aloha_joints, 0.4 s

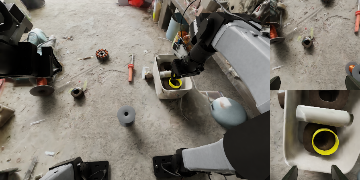R joints -7 95 86 -72 -3 -17, 333 -222 167, 17 3 -98, 17 -98 0, 50. L joints 13 76 97 -83 6 11, 272 232 310, 48 -1 -88, 0 -100 1, 92. Camera 58 -2 550, 49 -6 -87, -7 -100 3
[0.219, 1.323, 1.701, -1.455, 0.108, 0.184, 1.00, -0.124, 1.654, 1.506, -1.256, -0.053, -0.291, 0.54]

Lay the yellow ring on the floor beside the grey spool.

[0.219, 1.323, 1.701, -1.455, 0.108, 0.184, 1.00, -0.158, 1.700, 1.412, -1.101, -0.030, -0.160, 0.90]
